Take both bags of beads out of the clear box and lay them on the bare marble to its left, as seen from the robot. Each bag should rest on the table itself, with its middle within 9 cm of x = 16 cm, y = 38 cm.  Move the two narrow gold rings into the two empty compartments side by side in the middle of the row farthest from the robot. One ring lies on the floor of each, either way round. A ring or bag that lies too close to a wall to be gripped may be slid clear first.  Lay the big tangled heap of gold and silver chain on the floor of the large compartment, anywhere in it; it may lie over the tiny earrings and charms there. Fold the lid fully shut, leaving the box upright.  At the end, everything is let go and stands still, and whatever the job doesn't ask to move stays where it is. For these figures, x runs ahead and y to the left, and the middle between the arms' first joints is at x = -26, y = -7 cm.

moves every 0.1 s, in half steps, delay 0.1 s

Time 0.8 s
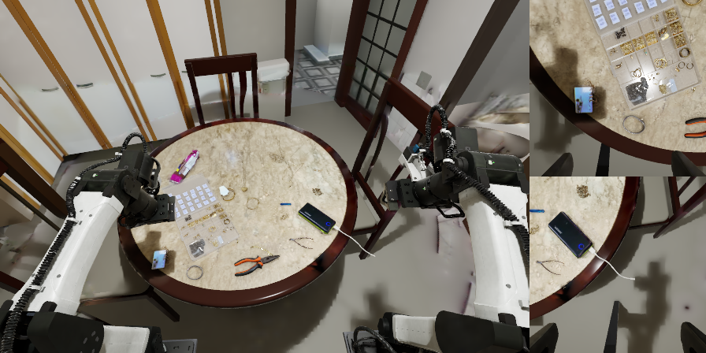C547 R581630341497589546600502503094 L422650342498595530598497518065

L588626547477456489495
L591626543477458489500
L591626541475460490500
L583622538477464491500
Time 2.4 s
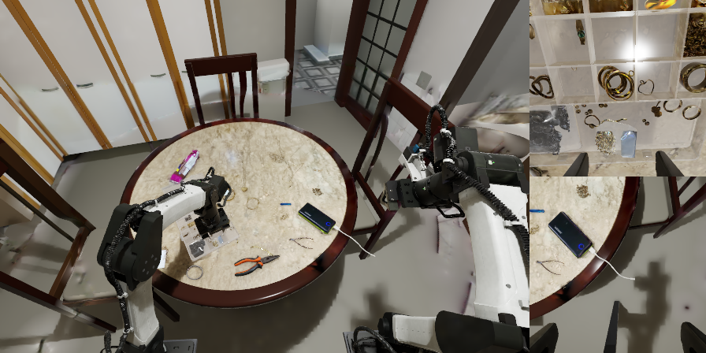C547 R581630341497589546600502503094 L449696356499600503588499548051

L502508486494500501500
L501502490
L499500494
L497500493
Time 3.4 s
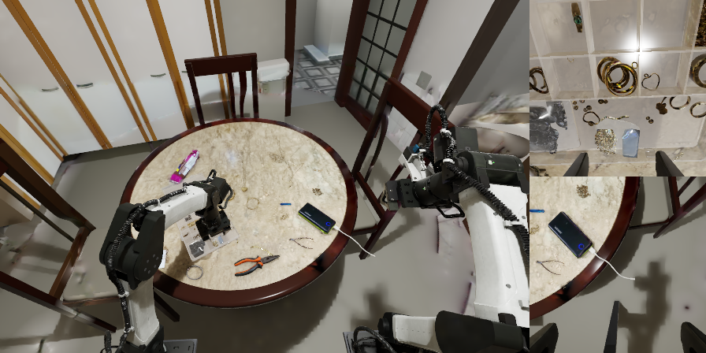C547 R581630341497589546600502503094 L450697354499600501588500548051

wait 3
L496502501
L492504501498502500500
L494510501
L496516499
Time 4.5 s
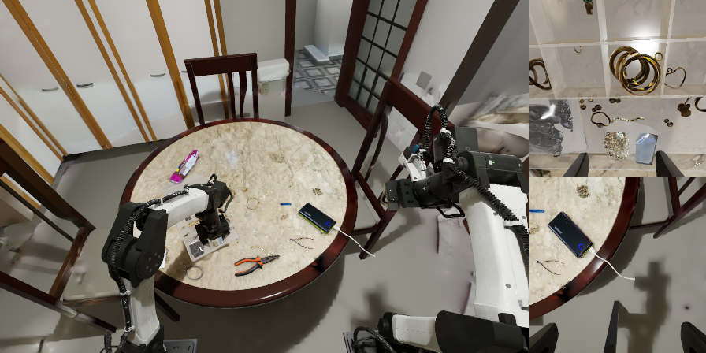C547 R581630341497589546600502503094 L449701351498600496588504547051

L505520523511504495500
L506510527511502495500
L506506527511502495500
L506506527511502495500
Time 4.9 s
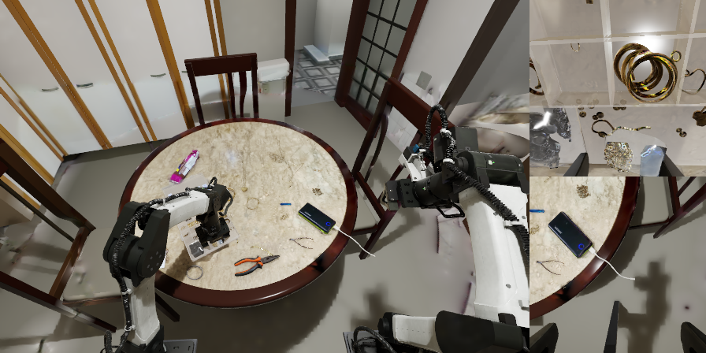C547 R581630341497589546600502503094 L448703350497600495588505547050

L506506527511502495500
L506504527511502495500
L505504525511502495500
L505504523509502495500
L504504517507502497500
L501504506
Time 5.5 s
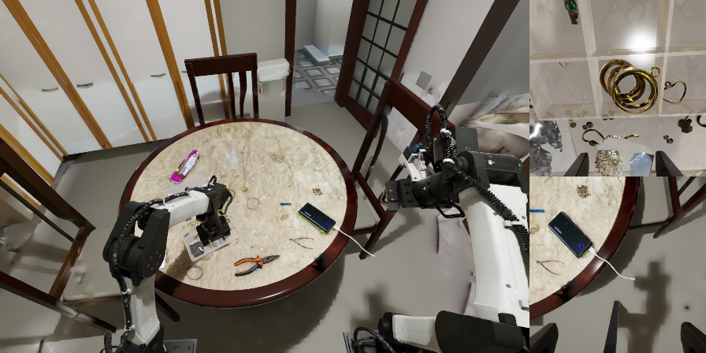C547 R581630341497589546600502503094 L449704353499600499589501546050

hold
hold
L499502496
L497502495
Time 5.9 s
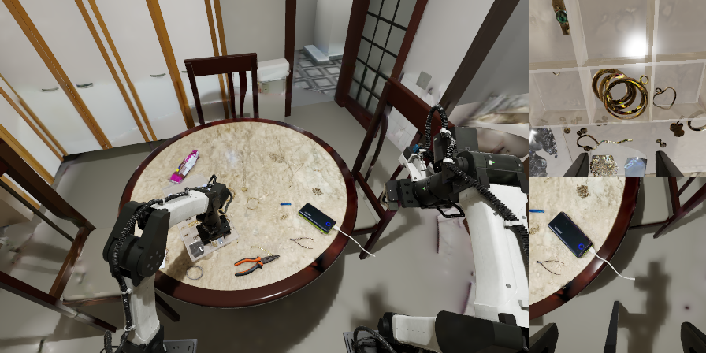C547 R581630341497589546600502503094 L449704354500600500589500546050

L497502495
L497502495498500502495
L497502495498500502495
L497502493498500502494
L499502494498500502494
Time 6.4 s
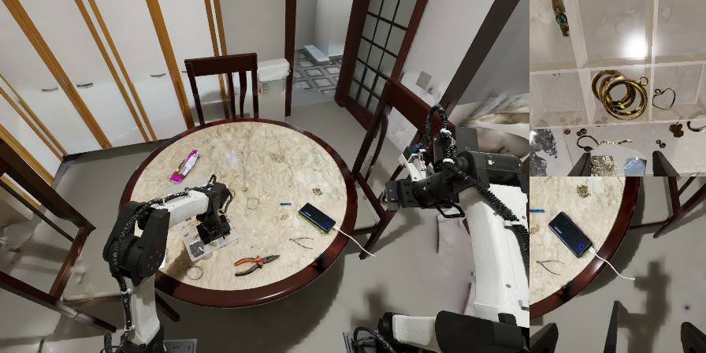C547 R581630341497589546600502503094 L449704354500600500589500546045

L499502494498500502494
L499502494498500502494
L499502494498500502494
L499502496498500502494
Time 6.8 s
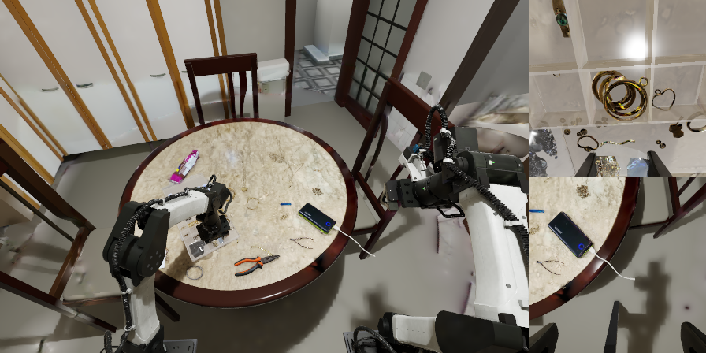C547 R581630341497589546600502503094 L449704354500600501589500546037

L499502496498500502494
L499502496498500502494
L499502496498500502494
L499502496498500502494
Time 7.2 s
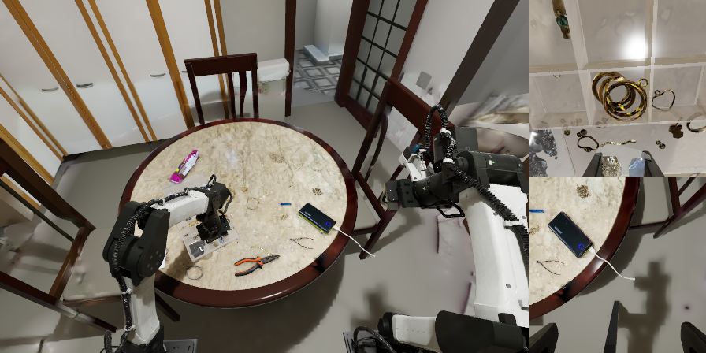C547 R581630341497589546600502503094 L449704354500600501589500546029

L499502496498500502495
L499502496498500502495
L494478483492500503507
L492456471485500504500
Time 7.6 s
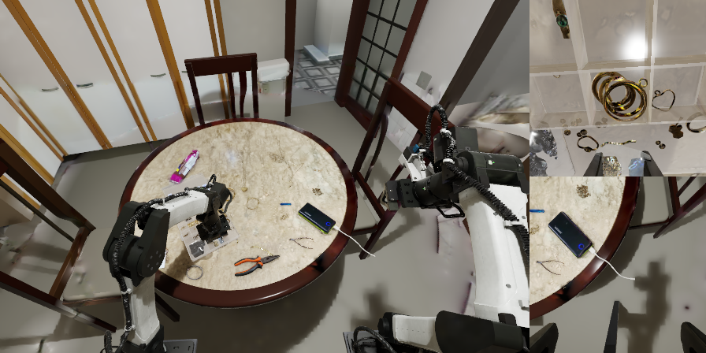C547 R581630341497589546600502503094 L449704354500600501589500546029

L491416477487502504500
L494380485492506503500
L453386516500510500500
L407404531502512498500
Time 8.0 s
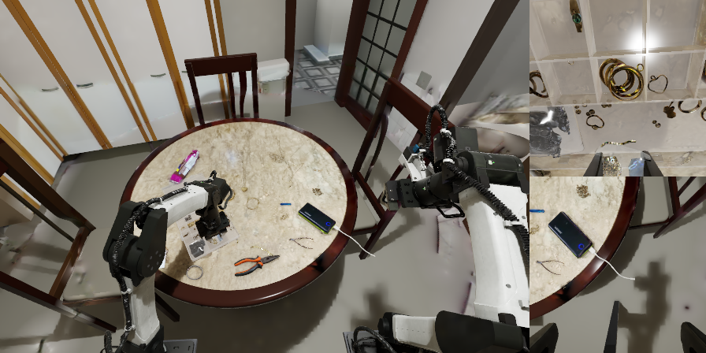C547 R581630341497589546600502503094 L449697354499600497590502544029

L357428538500510500500
L340440544500510500500
L340452542498512500500
L345470536494514499500
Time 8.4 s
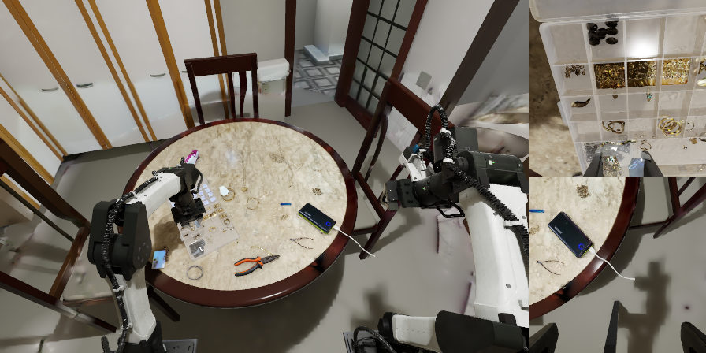C547 R581630341497589546600502503094 L426690364500600500589500546029

L348478529488512498500
L351476527488512498500
L353472538494510499500
L356472544498508500500
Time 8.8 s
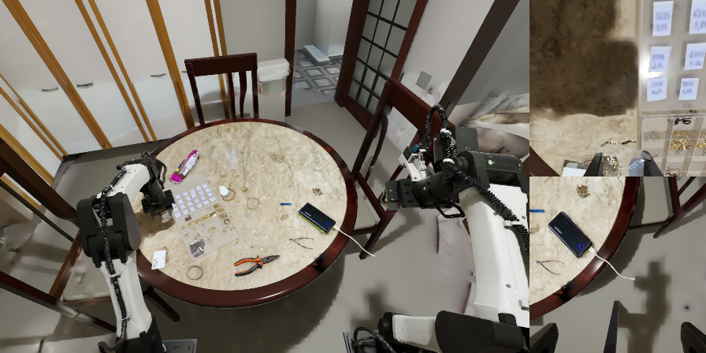C547 R581630341497589546600502503094 L398691374500600499588500547029

L385502542502506500500
L416534534504504503500
L469554508
L493554507500504500500
